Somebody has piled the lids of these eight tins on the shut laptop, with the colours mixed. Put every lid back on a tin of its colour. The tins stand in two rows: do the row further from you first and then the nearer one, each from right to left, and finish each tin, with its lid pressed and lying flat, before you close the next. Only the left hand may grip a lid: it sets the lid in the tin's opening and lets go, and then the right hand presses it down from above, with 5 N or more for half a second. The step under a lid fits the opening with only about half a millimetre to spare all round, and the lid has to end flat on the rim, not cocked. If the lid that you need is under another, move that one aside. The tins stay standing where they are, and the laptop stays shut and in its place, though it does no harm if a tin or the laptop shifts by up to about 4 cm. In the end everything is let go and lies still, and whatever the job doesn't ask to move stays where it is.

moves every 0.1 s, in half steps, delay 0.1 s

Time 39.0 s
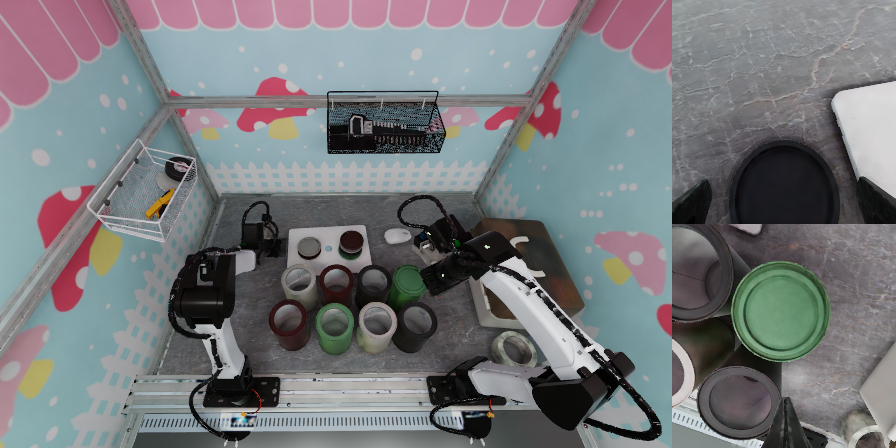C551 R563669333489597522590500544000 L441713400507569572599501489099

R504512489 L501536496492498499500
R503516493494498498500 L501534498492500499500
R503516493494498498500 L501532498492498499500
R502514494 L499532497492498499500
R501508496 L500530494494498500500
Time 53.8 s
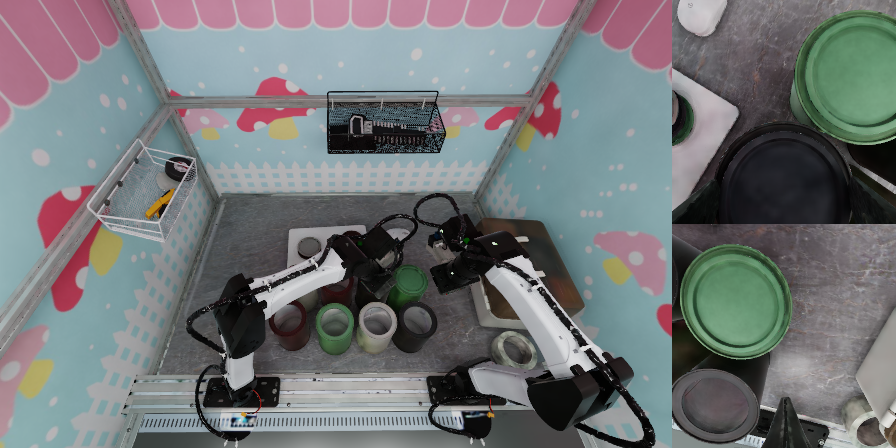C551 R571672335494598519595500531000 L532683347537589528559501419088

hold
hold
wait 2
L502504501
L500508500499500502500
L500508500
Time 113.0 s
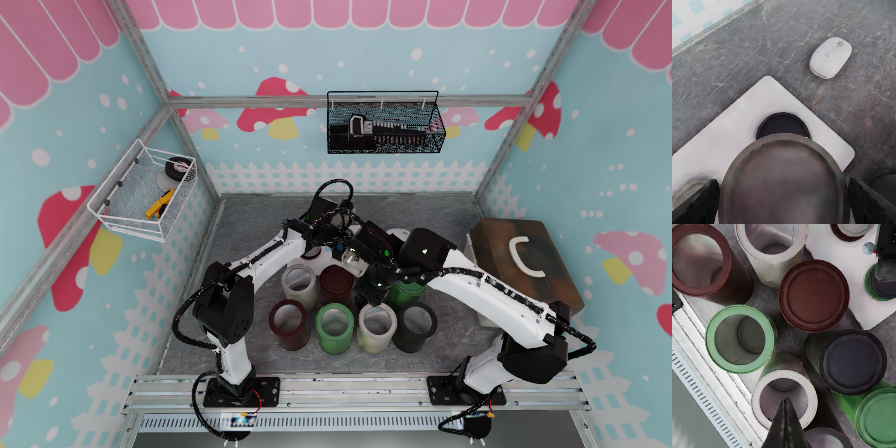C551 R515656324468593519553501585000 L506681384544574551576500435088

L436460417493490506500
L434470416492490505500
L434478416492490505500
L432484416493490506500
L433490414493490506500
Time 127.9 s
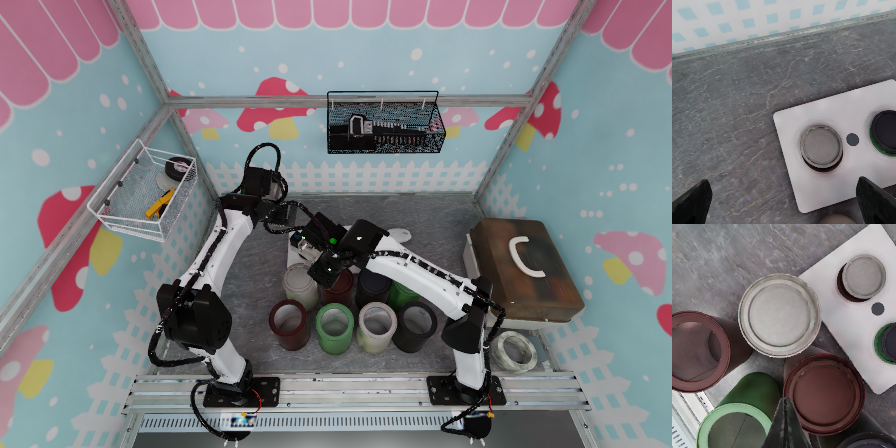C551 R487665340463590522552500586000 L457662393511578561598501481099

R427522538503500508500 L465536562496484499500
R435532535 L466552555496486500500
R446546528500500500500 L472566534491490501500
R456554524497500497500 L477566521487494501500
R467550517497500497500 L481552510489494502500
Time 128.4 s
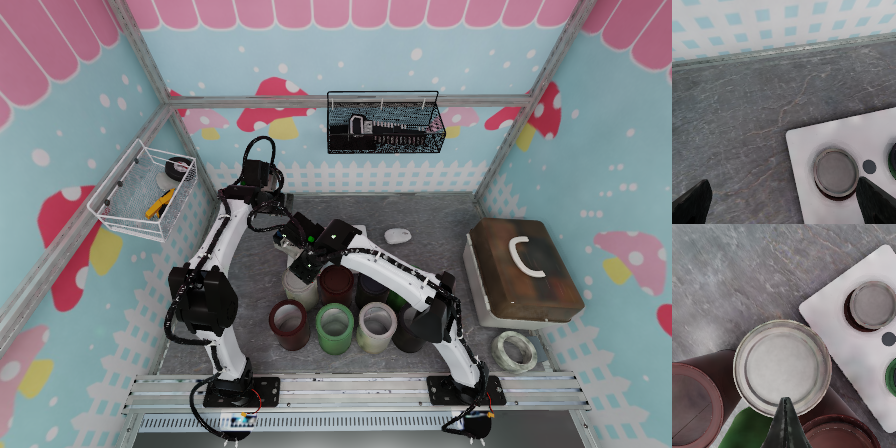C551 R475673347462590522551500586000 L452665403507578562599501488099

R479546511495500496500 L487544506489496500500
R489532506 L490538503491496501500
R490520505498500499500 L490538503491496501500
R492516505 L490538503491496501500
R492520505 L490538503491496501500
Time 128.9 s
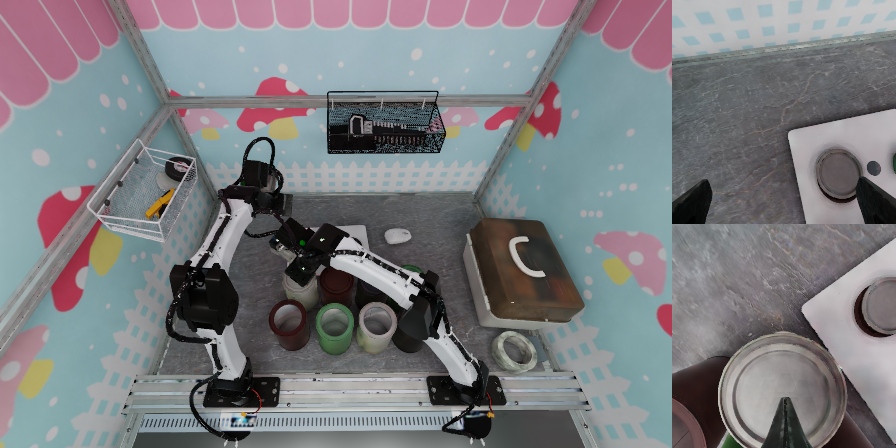C551 R472680348466592520551500586000 L451666404507578562599501488099

R504548495493500491500 L490536503491496501500
R518570488488500480500 L491530501493498502500
R531584482483500472500 L494518498
R542606474478500463500 L499506497
R542606474478500463500
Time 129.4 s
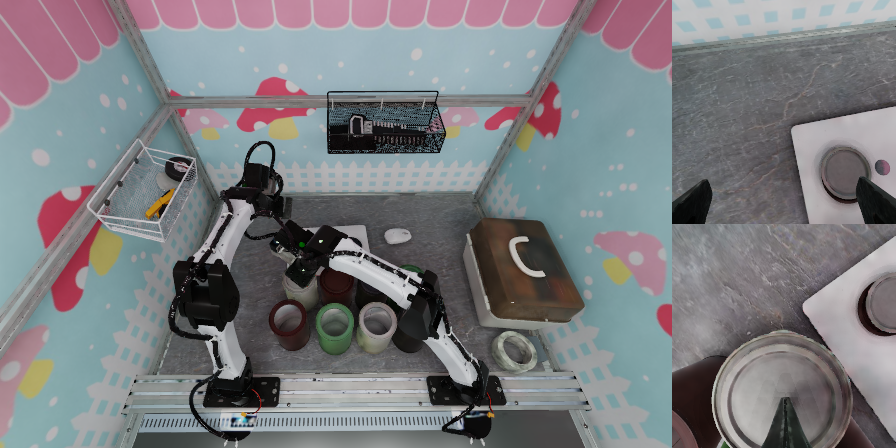C551 R473683348467592520551500586000 L450671404506581559599501490099

R540602475479500466500
R540602475479500466500
R540604475479500466500
R540602475479500466500
R540602475479500466500
R540602475479500466500
R540602475479500466500
R540602475479500466500
R526578482484500475500
R512550492491500486500
R509546493492500488500
R503524497496500494500
R498506499497500497500
R495492502499500502500
R490484505502500505500
R493474502503500508500
R495466502503500508500
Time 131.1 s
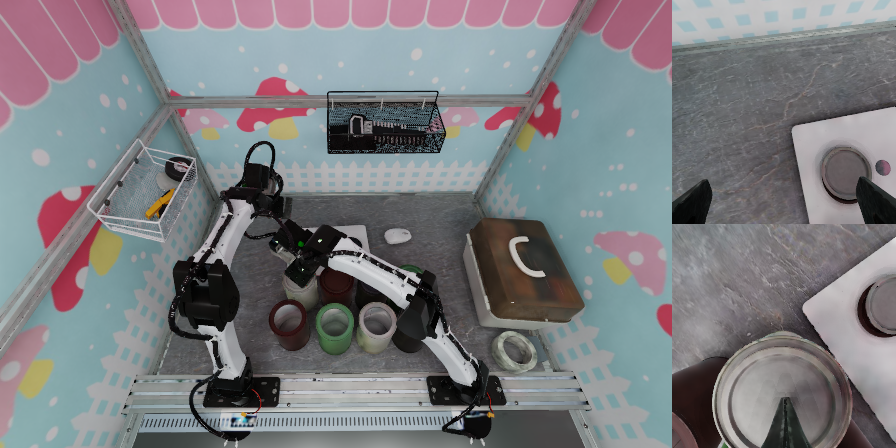C551 R472683348467592520551500586000 L450671404505581559599501490099

R495460502505500510500
R495458502505500510500
R496462500505500510500
R496456500506500511500
R496452500508500514500
R496448500508500514500
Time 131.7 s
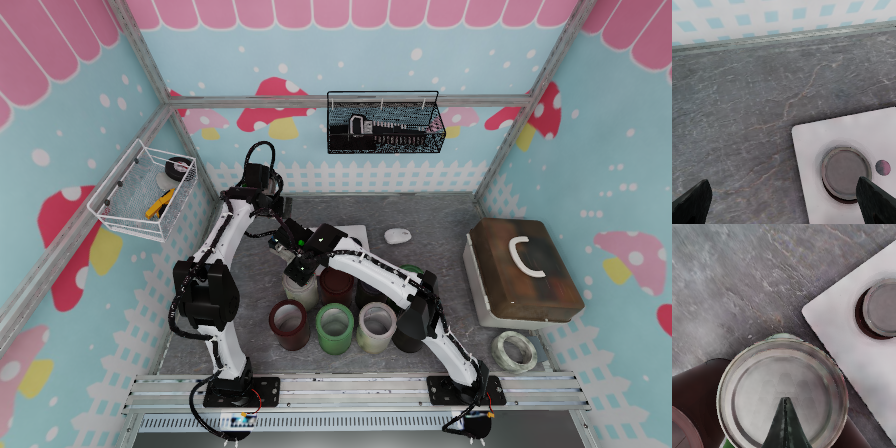C551 R472681348465592520551500586000 L450671404505581559599501490099

R497448501508500514500
R497450501506500513500
R497454501506500511500
R498458499505500510500
R497458501505500510500
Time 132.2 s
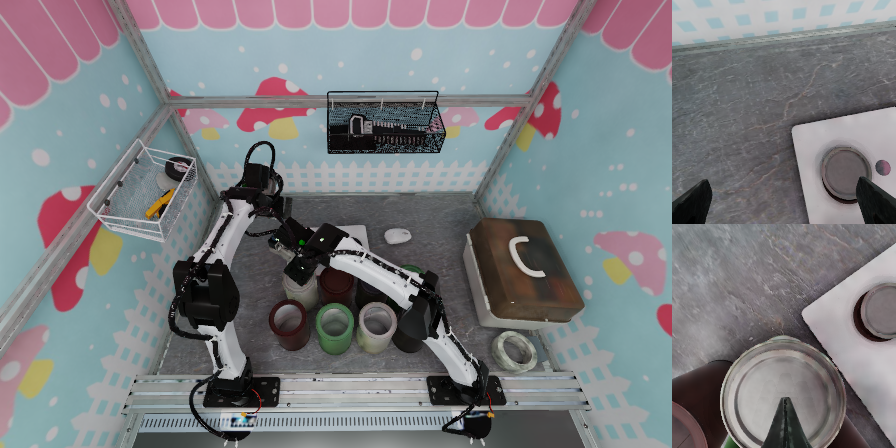C551 R471680349464591521551500586000 L450671404505581559599501490099

R497458501506500511500
R497460501505500510500
R497466501505500508500
R500484500
hold
R497510501
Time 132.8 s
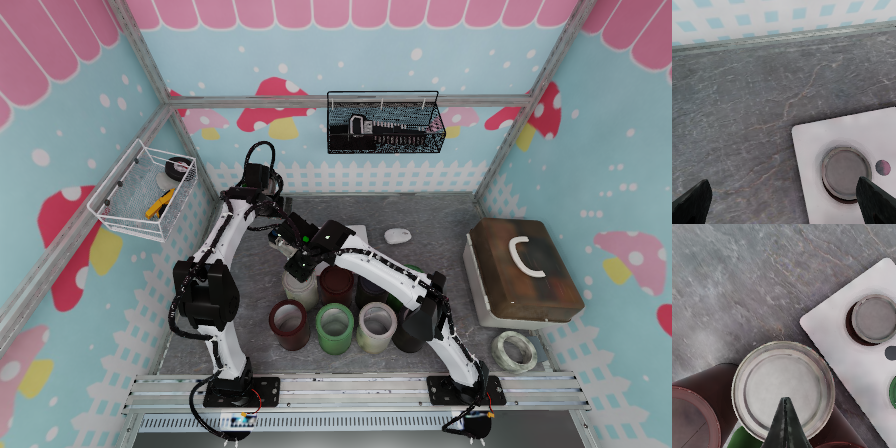C551 R471673349459588524551500586000 L450671404505581559599501490099

R500510500
R500510500
R500510500
R500510500
R500510500
R500510500
R500510500
R500510500
R509508493498500495500
R520506488494500493500
R537500478492500488500
R549492472491500486500
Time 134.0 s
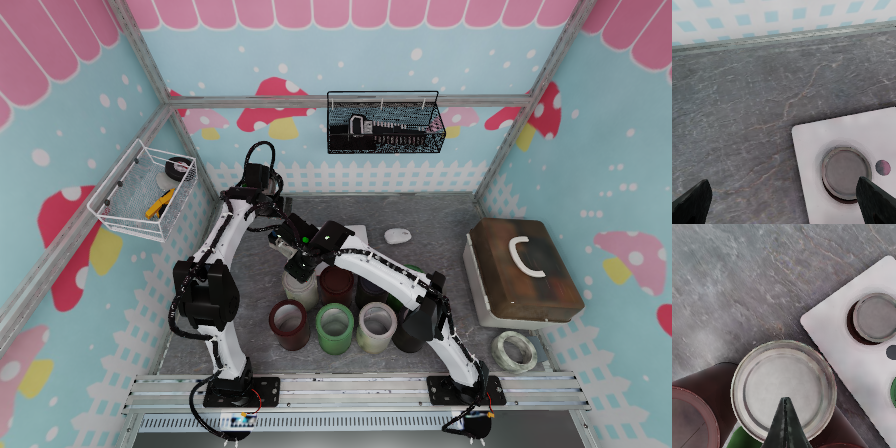C551 R472675348461589523551500586000 L450671404505581559599501490099

R552484471492500486500
R552474471494500489500
R547470473495500492500
R542472475496500494500
R537478478496500494500
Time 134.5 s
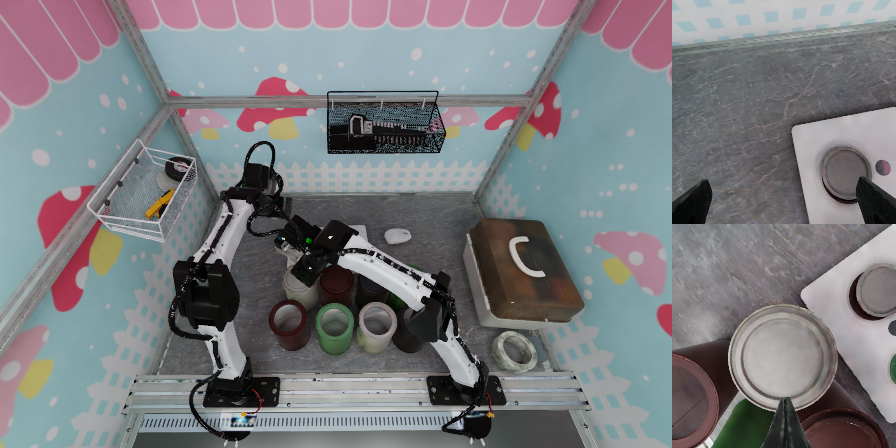C551 R478675344468593519551500586000 L450671404505581559599501490099

R534482479496500494500
R525482484
R526482482497500497500
R528480483497500497500
R528478483497500497500
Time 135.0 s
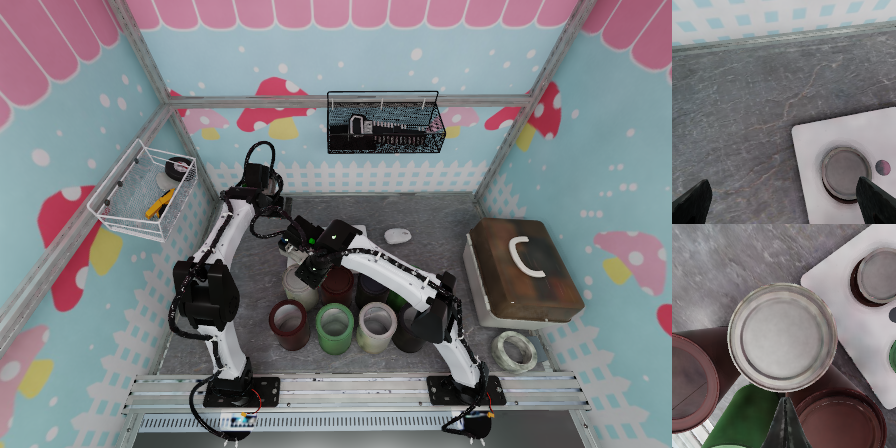C551 R482674342471594517551500586000 L450671404505581559599501490099

R523478485
R518480488
R514482491
R514482491
R514482491
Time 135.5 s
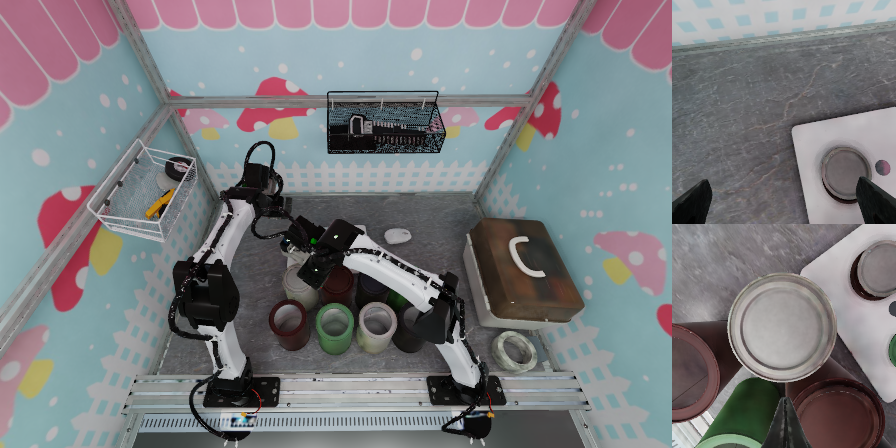C551 R483674341472595516551500586000 L450671404505581559599501490099

R512482492
R511484494
R508488497
R503494497
hold
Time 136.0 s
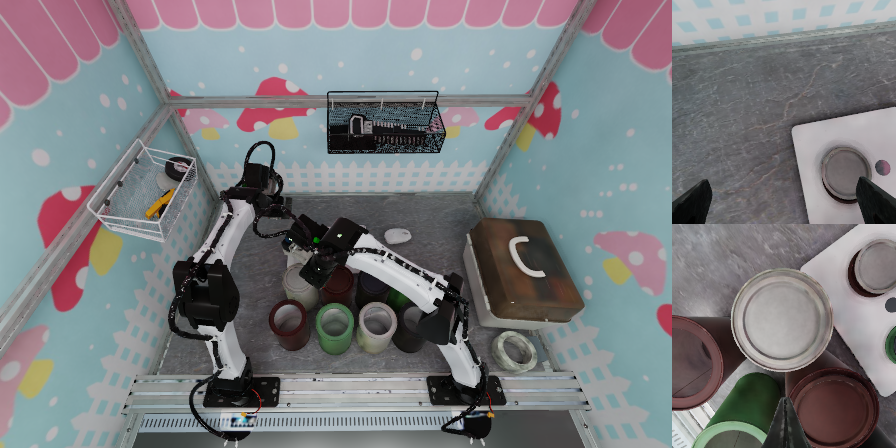C551 R485671340472595517551500586000 L450671404505581559599501490099

hold
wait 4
R509500504498502499500 L512498502503502499500
R524498505498506499500 L525496503505506498500
R550496509498514499500 L549498500505512498500
R572490513496522499500 L572498498505518498500
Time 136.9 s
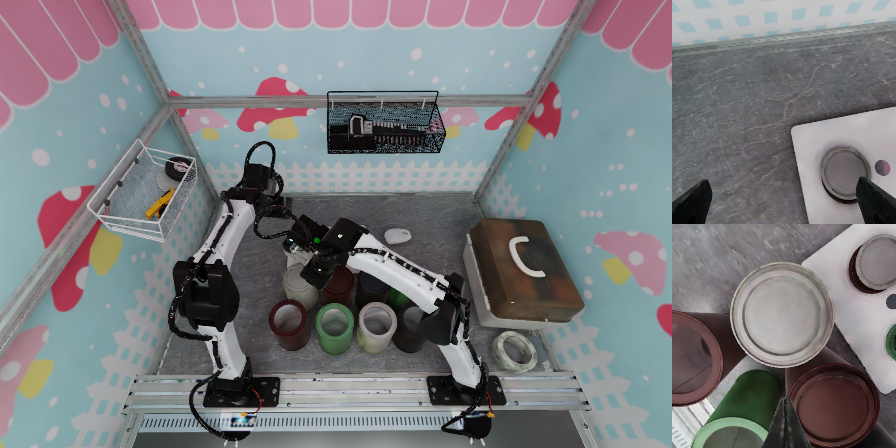C551 R487672339474595516551500586000 L451671404506580559599501489099

R582480521499528502500 L588500495505522498500
R583478530500530504500 L589502492504524500500
R584486526499530502500 L587504491505524498500
R582492526497530501500 L586502493505524498500
R580496525498530499500 L588504495506522496500
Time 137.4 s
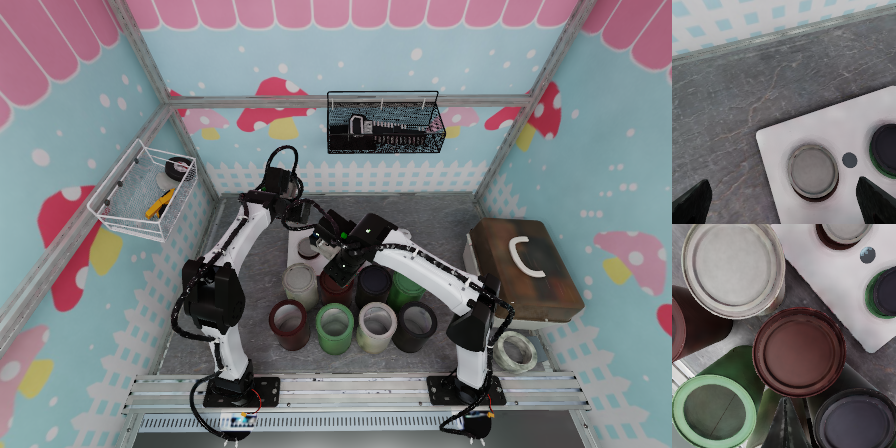C551 R502669341477596516562502578000 L466672402513580559597501476099

R583500524498530499500 L589506498506522496500
R584500522498528499500 L589516498506522496500
R586500523498528499500 L586530499503524497500
R586500523498528499500 L584544498503522499500
R586504523498528499500 L584552500501522498500
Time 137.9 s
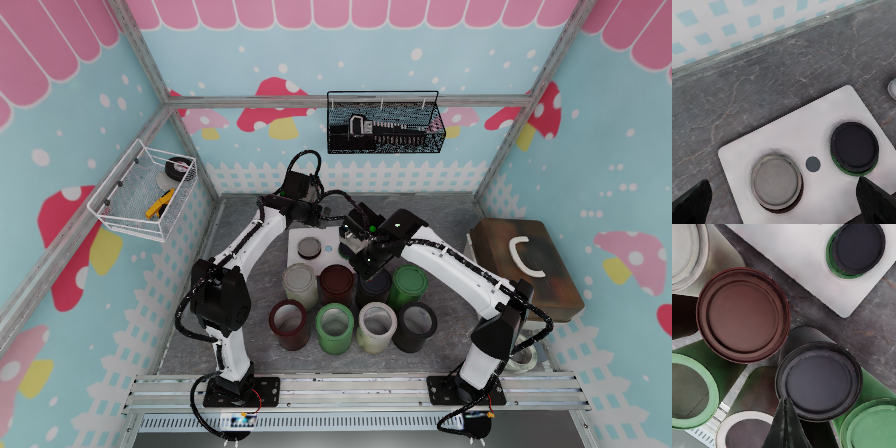C551 R520668344481596518576503565000 L484672399524576560592501461099

R585506518497528497500 L585564501498522499500
R585508518497528497500 L585572501498522499500
R586510516497528497500 L585578501498522499500
R589512515495528496500 L584578500498522499500
R589512513495528496500 L582578504498522499500
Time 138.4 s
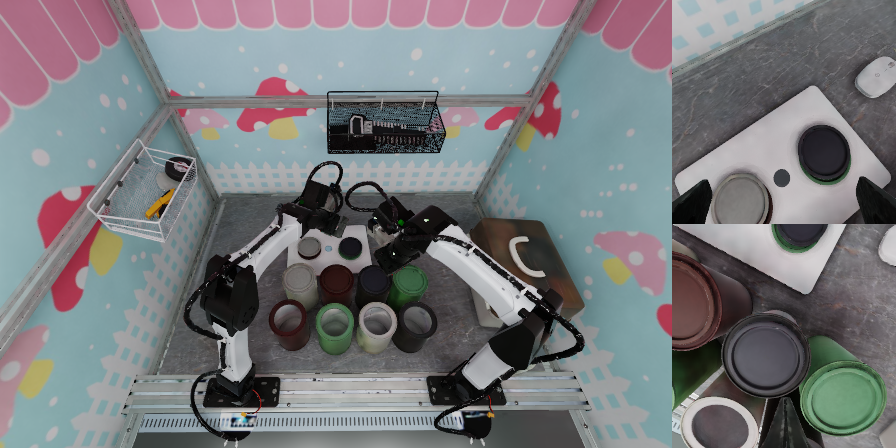C551 R537668347485597520586503551000 L499678396533575557586502449099

R589512513495528496500 L580578505501520498500
R590514511493526495500 L568588503500516500500
R589514509493526497500 L556594500498514499500
R589514509493524497500 L540594503496510500500
R588514506493522497500 L528592505496508500500
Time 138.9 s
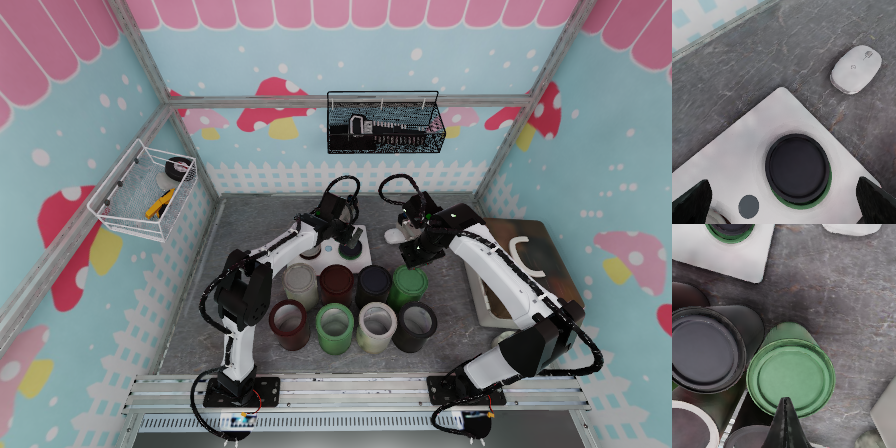C551 R553669351490597521594502534000 L511688395539574555580502440099

R588514506493522495500 L518582503495506502500
R586514505493520497500 L513578499495506502500
R582514504491520496500 L511568494492504503500
R574514503493518497500 L507564492490504505500
R558512499492512499500 L507558492490504505500
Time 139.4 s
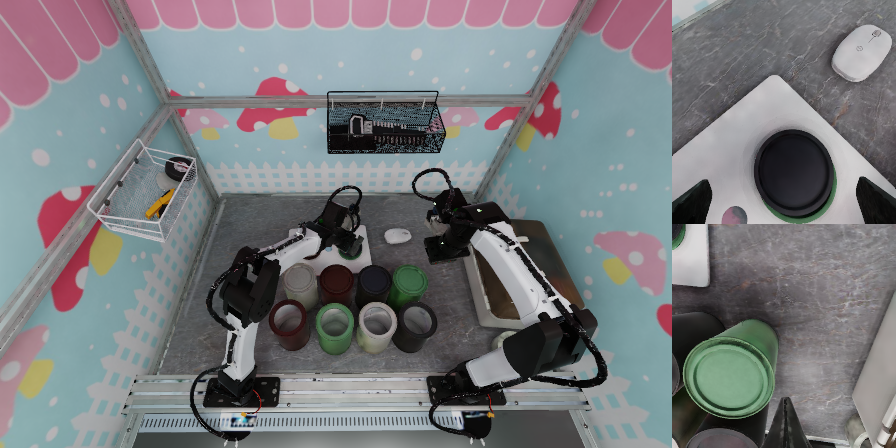C551 R572670354496598520599501516000 L512698394539576553579502439099

R546514498492510499500 L505554493490502503500
R539512498492508499500 L505550493490502503500
R533512498494506500500 L507548494490502503500
R529512498494506500500 L508544497492502503500
R526512499494504500500 L508544497493502502500
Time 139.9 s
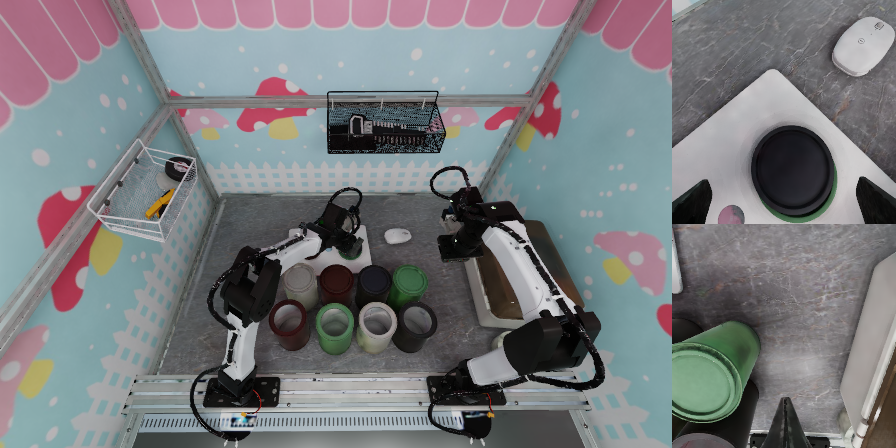C551 R581670354499598519600500508000 L512699394539576552579502438099

R520514497494504500500 L508544497493502502500
R520514499493504502500 L506538496493502502500
R520514499493504502500 L503524497496502500500
R522514500493506502500 L503508499
R516514498491504501500
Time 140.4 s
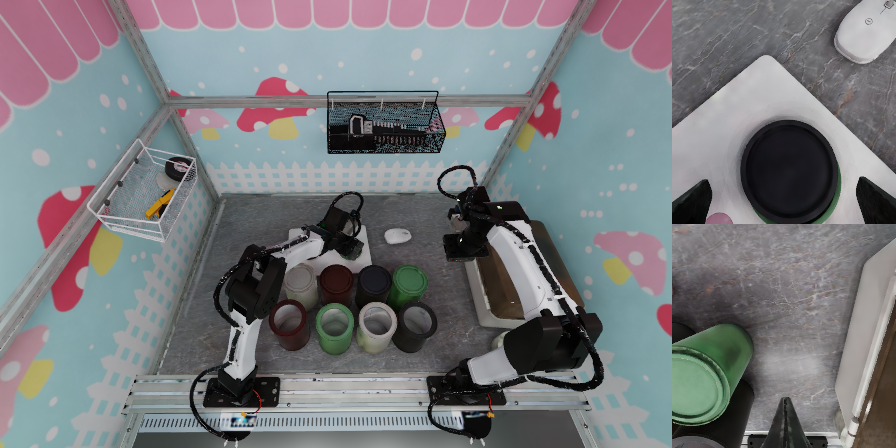C551 R584670355499598519600500505000 L513705393538579549578501438099

R510514497493502502500
R507514498493500502500
R506514500493500502500
R504514500493500502500
R504514500493500502500
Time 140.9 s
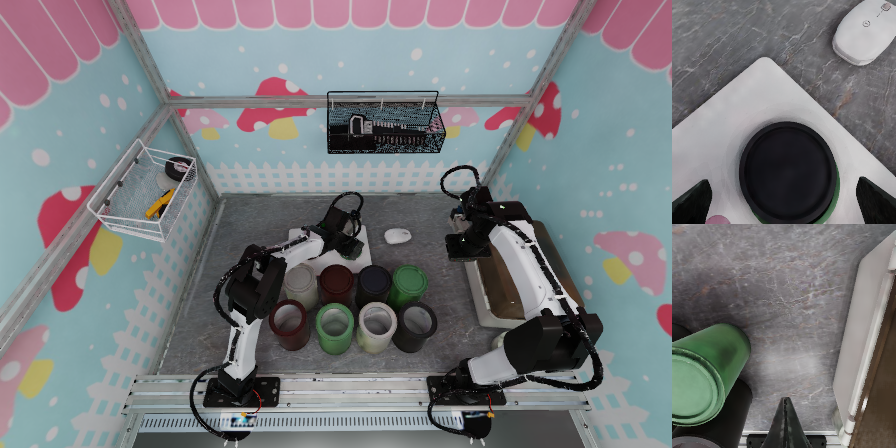C551 R586670354500598519600500504000 L513705393539578549578500437099

R503514499494500500500
R502512501
R501508498
R501504498
hold
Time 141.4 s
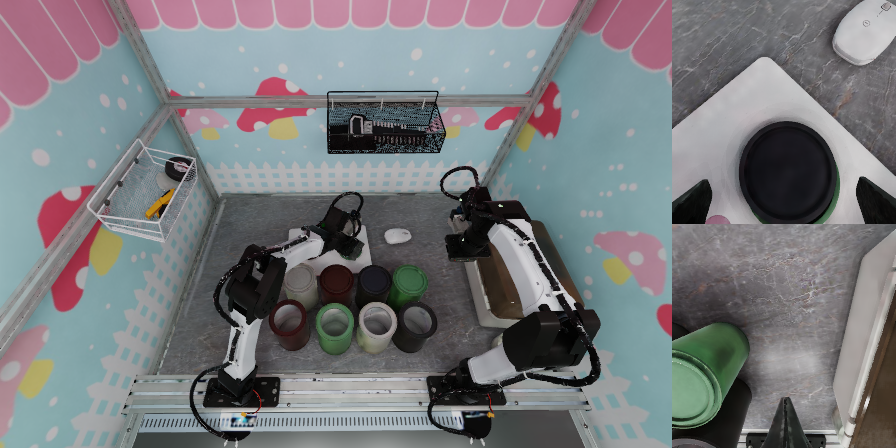C551 R586672355499599516600500504000 L513705393539578549578500437099

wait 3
L503504503
L509510505497500501500
L512518509
L515524510
L517520511497500501500
L518506514
L518498515
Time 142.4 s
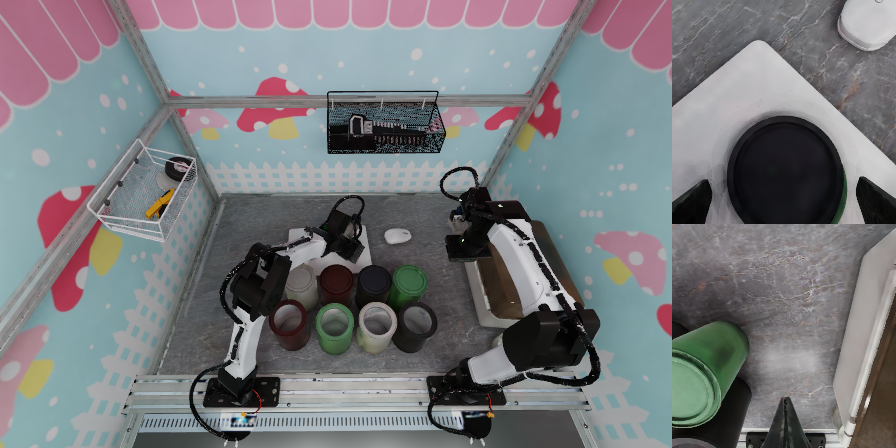C551 R586672354499599516600500504000 L514710393537580546578500437099

L512500513502498501500
L510504513
L510506513
L506506511499498502500
L506498511
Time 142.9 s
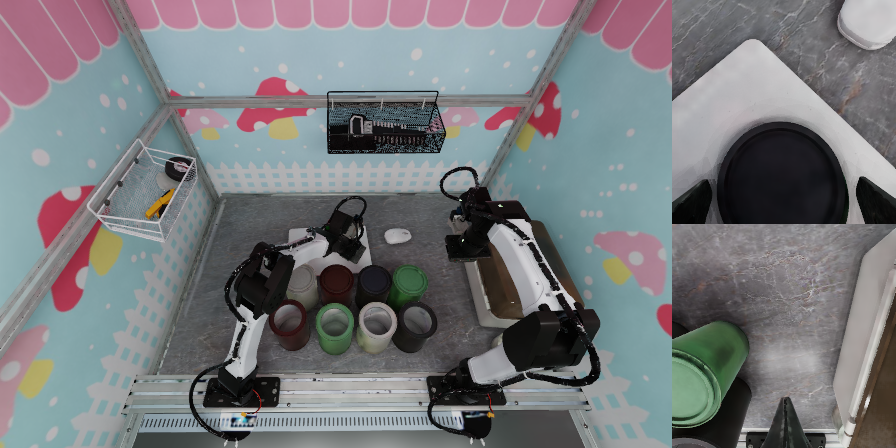C551 R586672354499599516600500504000 L515712394537581545577500437099

L506494511
L503494508
L503496508
L503496508
L503496508
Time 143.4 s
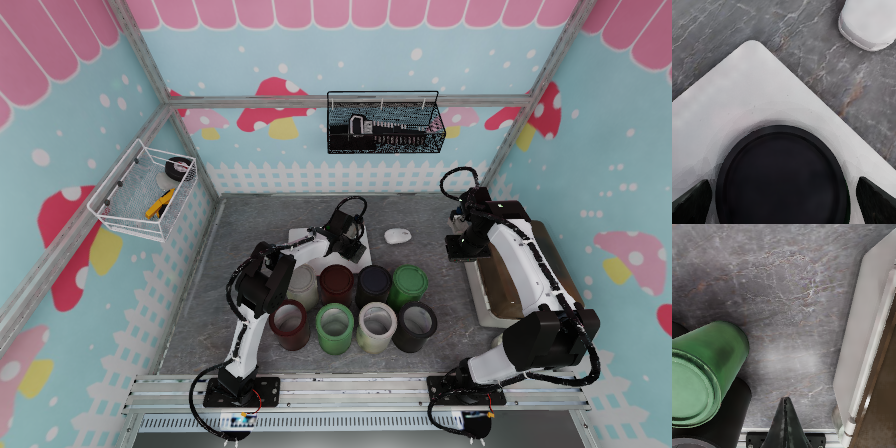C551 R586672354499599516600500504000 L516713394537581545577500437099

L502496505
hold
hold
hold
hold
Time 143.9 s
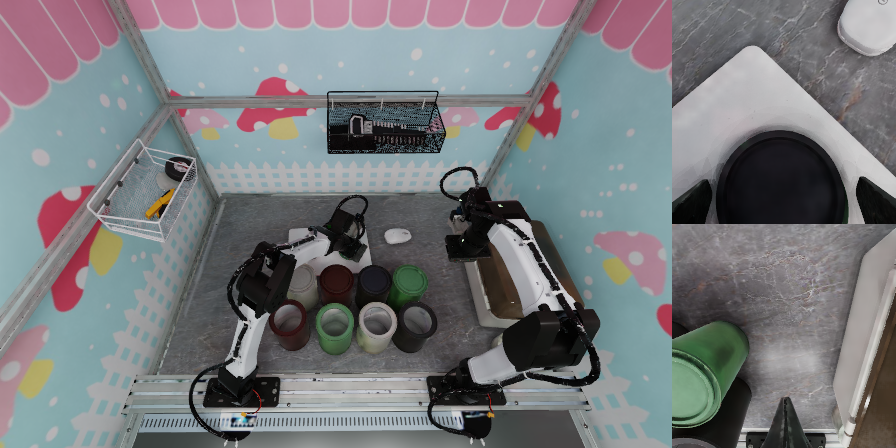C551 R586672354499599516600500504000 L516712395537581545578500437099

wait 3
R500500500500500500507
L500502500
L500500500503500499495
L500500500503500499495
L500502500503500499494
L500502500500500500494
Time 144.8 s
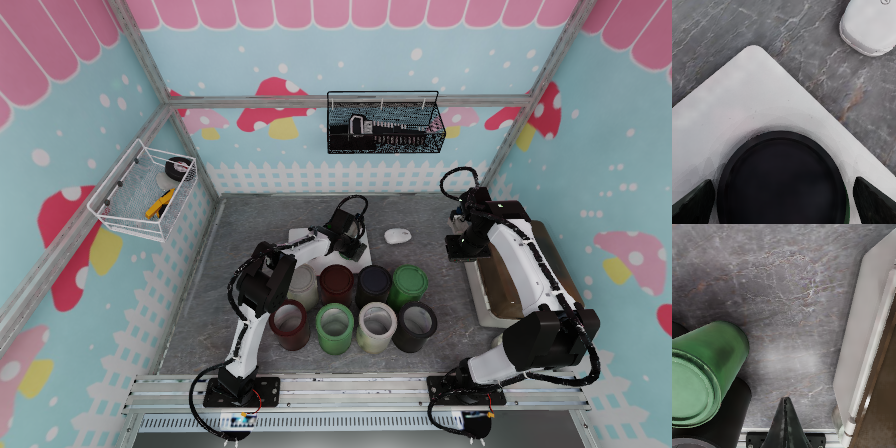C551 R586672354499599516600500504000 L516712395537581546578500437094

L499504497500500500494
L499504497500500500494
L499504497500500500494
L497504497497500501494
L498504495497500501495
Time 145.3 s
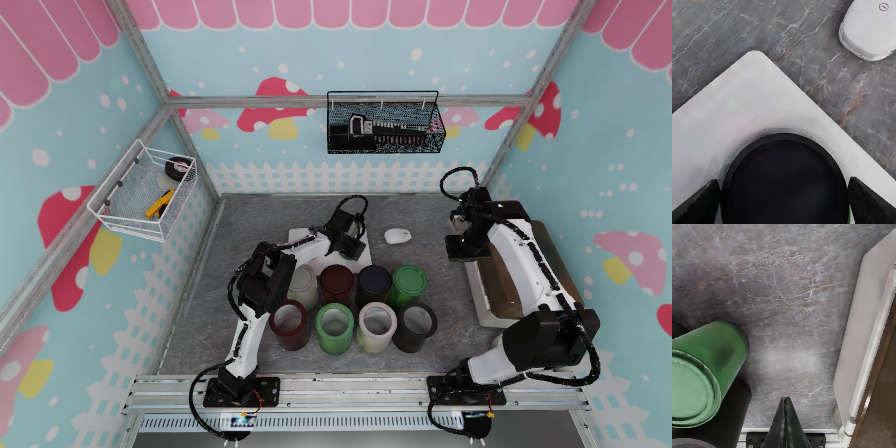C551 R586672354499599516600500504000 L517712395537580547578500437087

L498504495497500501507
R504494500500502500500 L498494495
R506488500 L498486495
R519490501500508500500 L499462491497502501500
R531492503502512501500 L501438486
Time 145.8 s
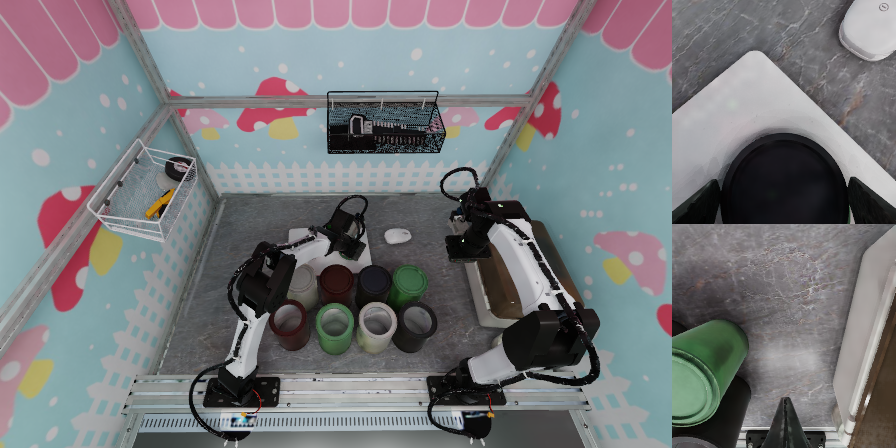C551 R587672354500599514600500503000 L516712395537580547578500437087

R529494507504512501500 L506416472497506503500
R521496506506508500500 L512394464499508502500
R509496505 L520374460504510501500
R502496507 L522364461507510498500
R502494507 L520366460507510498500
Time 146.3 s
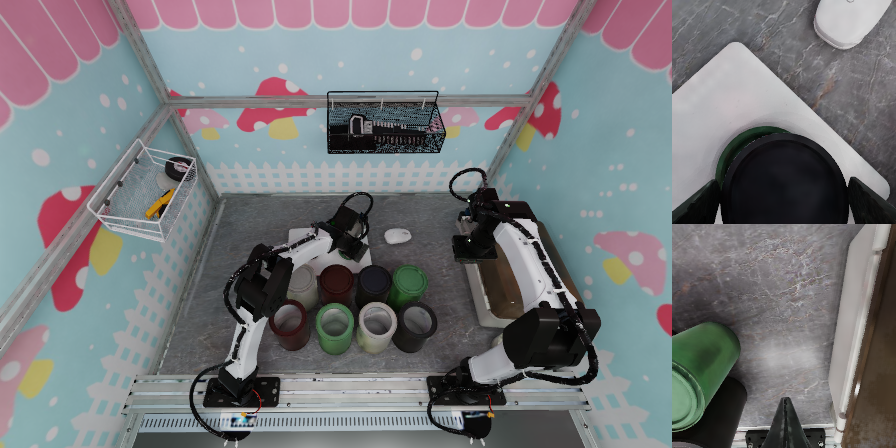C551 R591673354500599513600500497000 L518705389536584540575500434087

R502492507 L517374457504510500500
R502492507 L514384454504510501500
R502492505 L513386449503512503500
R502492505 L514390441501512503500
R501492503 L515392439501514503500
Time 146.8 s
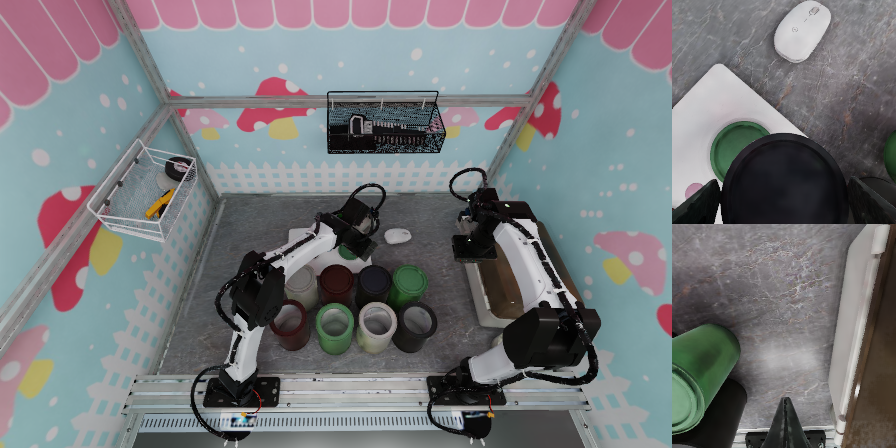C551 R591673354501599514600500497000 L523690380536585537571500429087

R500492500 L515398433503514503500
R500494500 L515404429503514503500
R500494500 L515414422500516504500
L515418422501516503500
L515426422501516503500
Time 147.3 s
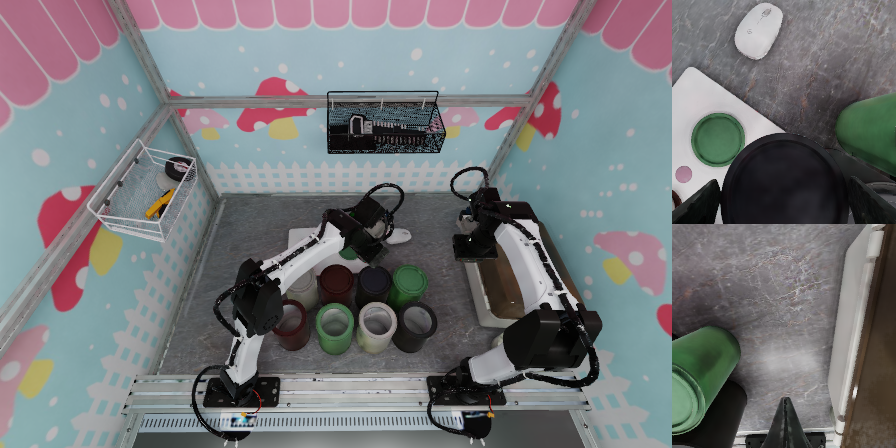C551 R591672355501599516600500497000 L529680367536588530563501423087

L514432420501516503500
L517436418501516503500
L517440418501516503500
L517446418502514501500
L516450420502512501500
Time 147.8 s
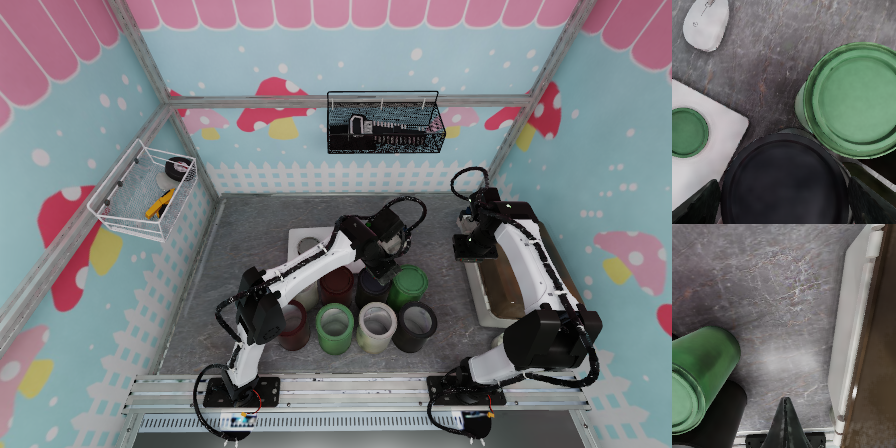C551 R591672355501599516600500497000 L536677351534591523553501415087

L517454423502512501500
L517458423500512500500
L518462426500512500500
L518466426500512500500
L519472430500512500500
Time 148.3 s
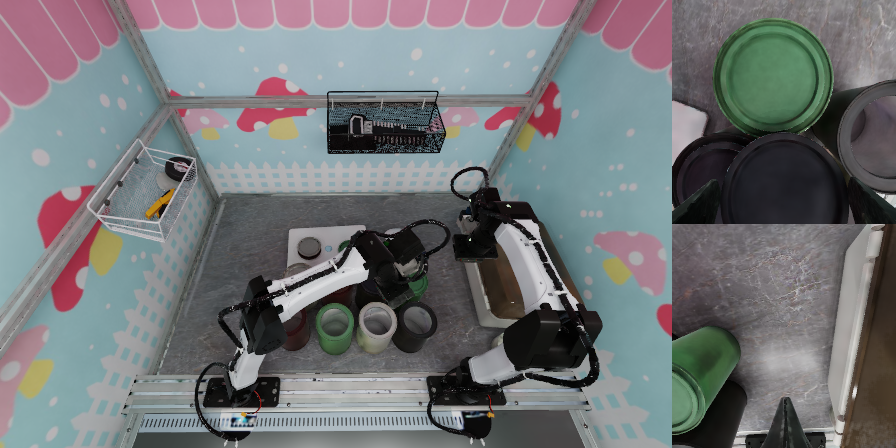C551 R591672355501599516600500497000 L541677334531594516543501410087

L517476440501510498500
L513478456501508498500
L509482467501504498500
L506486472501504498500
L507488477
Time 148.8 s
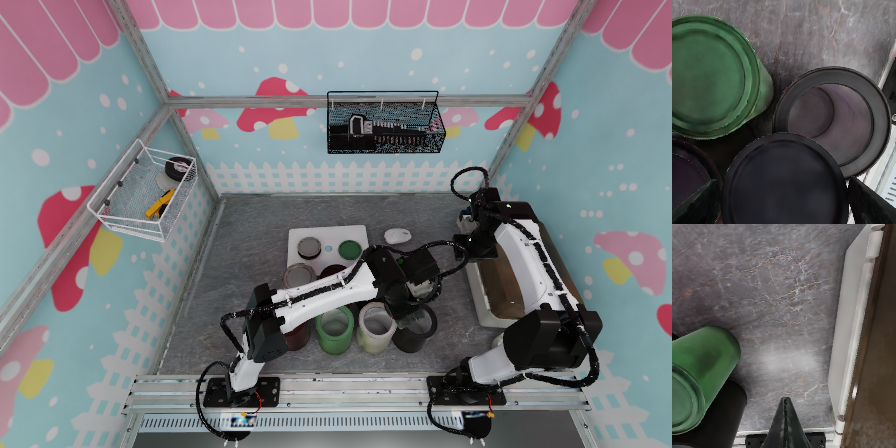C551 R591672355501599516600500497000 L545677322531594513535501407087

L505490481501502498500
L504492484500502500500
L502494490
L502496490
L501498487499502502500
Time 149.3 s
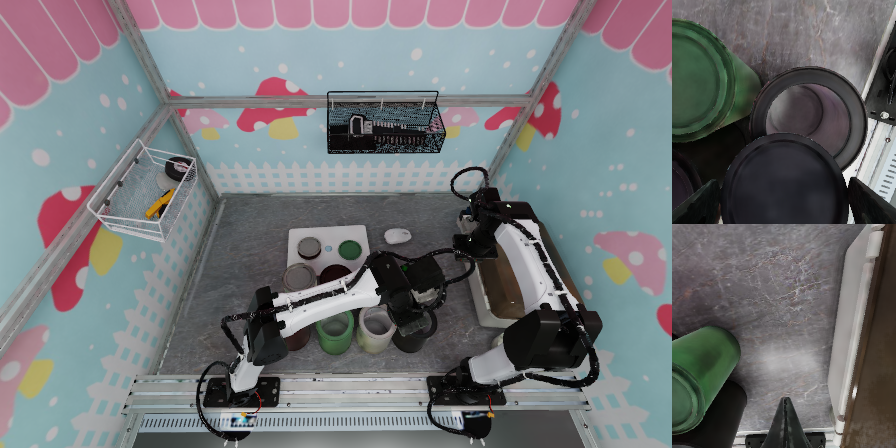C551 R591672355501599516600500497000 L547677318531594512533501406087

L501502486
L500502489
L498502495
hold
hold
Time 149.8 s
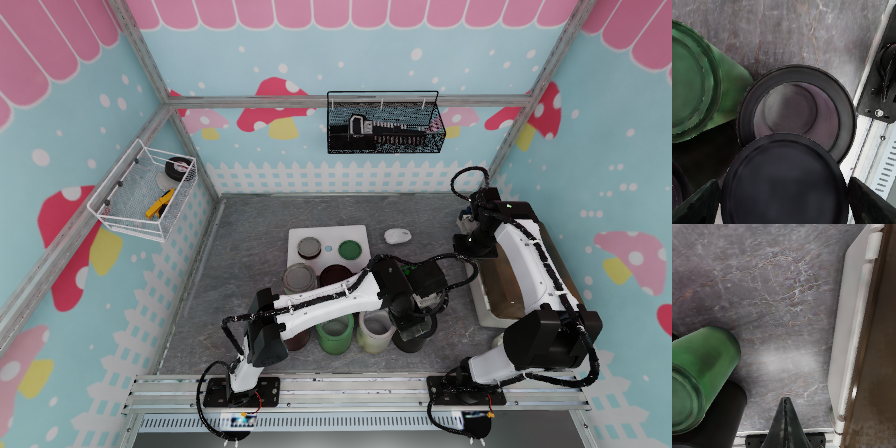C551 R591672355501599516600500497000 L547677316531594511532500405087

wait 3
L506498502500500500509
L514498501
L530496501501502496500
L542494501503504493500
L535492499503504493500
L535488499503504493500
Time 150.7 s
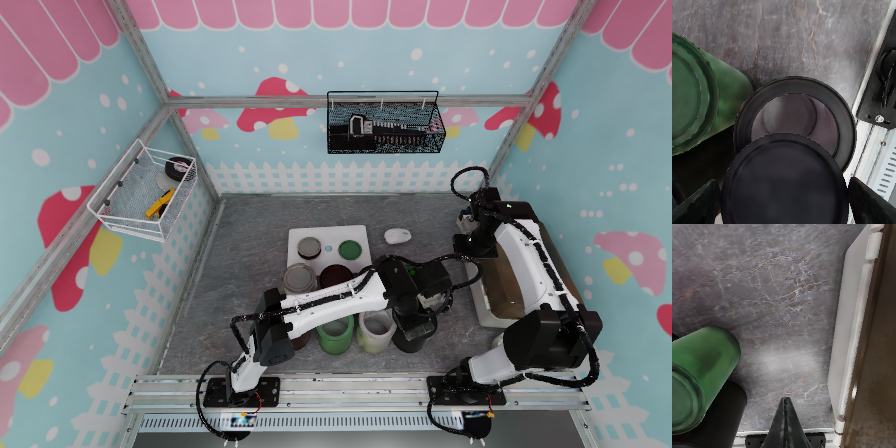C551 R591672355501599516600500497000 L550679316531595511532501405087

L535486499503504493500
L538486502504504491500
L526492499502502494500
L522496500
L523496502502502494500
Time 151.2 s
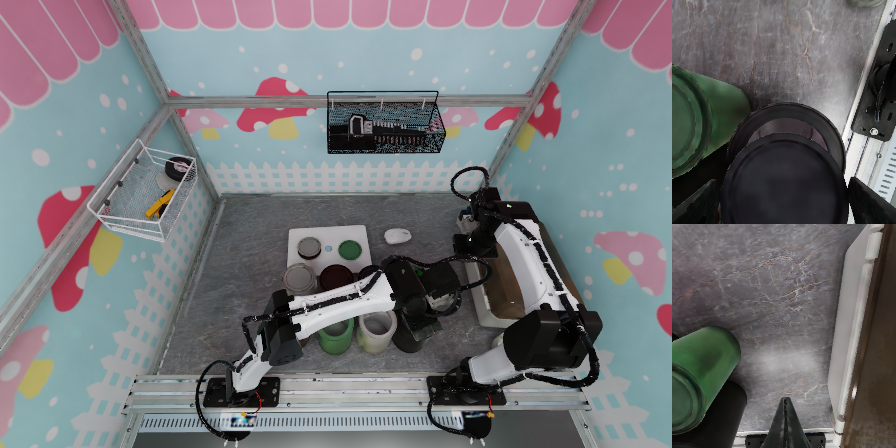C551 R591672355501599516600500497000 L555678316533594511531501405087

L520494504
L516496502
L516498502501502496500
L516500502
L514502501501502498500
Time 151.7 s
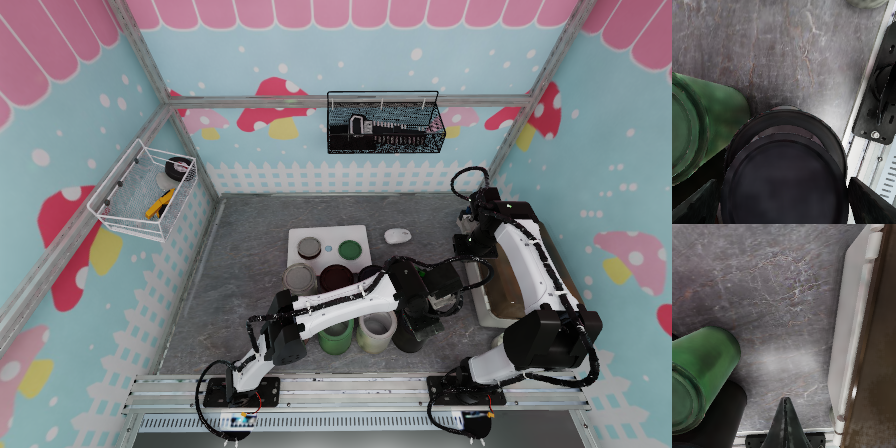C551 R591672355501599516600500497000 L557679316533594511531501405088

L513498501
L513496501
L511492500
L509492499
L509492499
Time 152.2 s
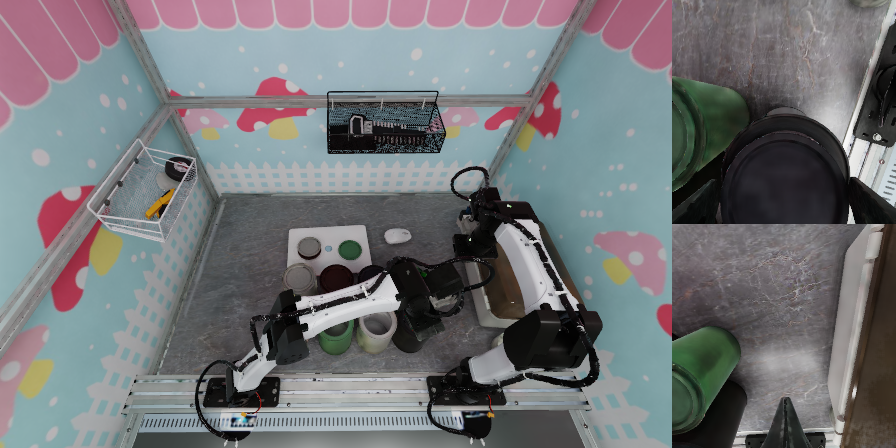C551 R591672355501599516600500497000 L557680317533594511531501405088

L507492498
L506494500
L504496500
hold
hold
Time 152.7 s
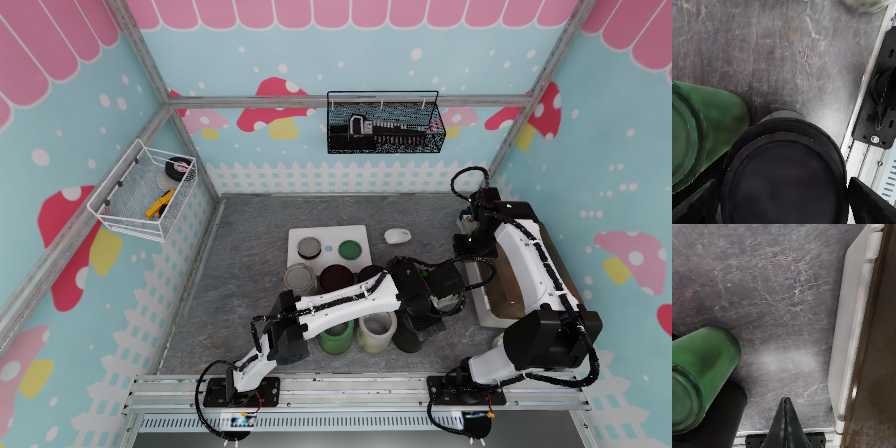C551 R591672355501599516600500497000 L558680317534593511530501405088

hold
L503502499
L503506499
L504512500499500502500
L504516501
L504520501499500504500
L504516501
L504514501499500504500
L504518501
L502518501
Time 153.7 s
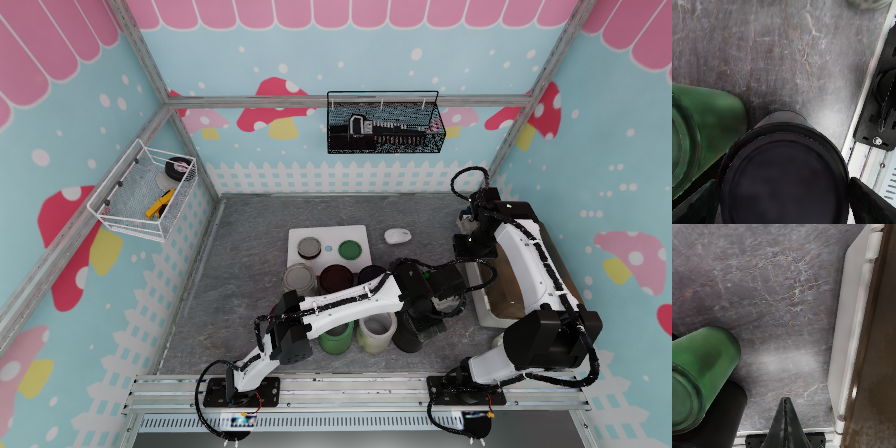C551 R591672355501599516600500497000 L559681317533594511530501405088

L496516500
L496516500
L496516500
L496516499
L496516500
L496516500
L496516499
L496514500
L496512500
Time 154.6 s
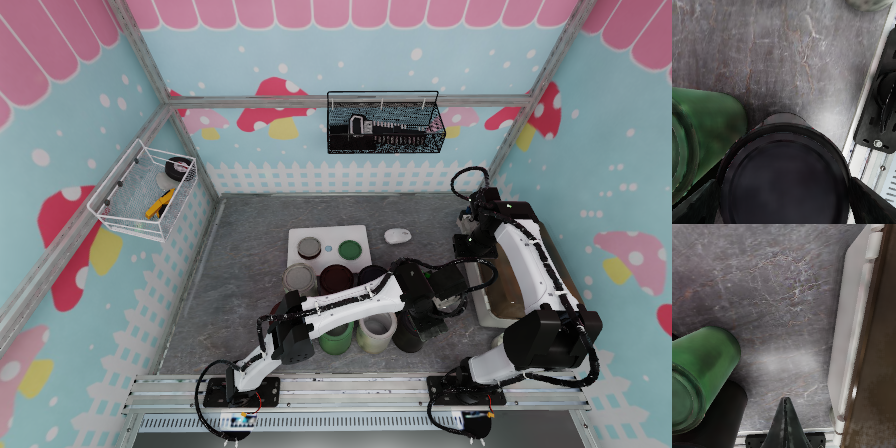C551 R591672355501599516600500497000 L560682317533594511530501405088

L496512500
L496508499
L494504498
L496498499
hold
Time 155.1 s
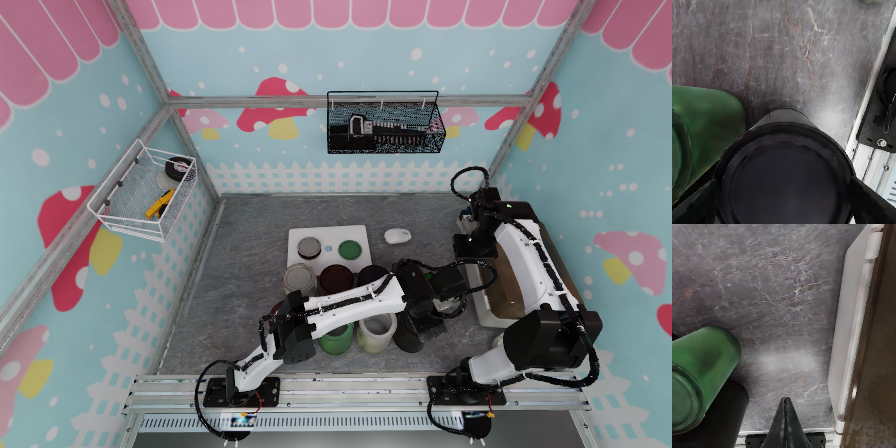C551 R591672355501599516600500497000 L559684317531595511530501405088

L498496499
L498496499
L498496499
hold
L498496499
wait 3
R500500500498500499490 L498496499500500500514
L498496499500500500512
L498494499501500498508
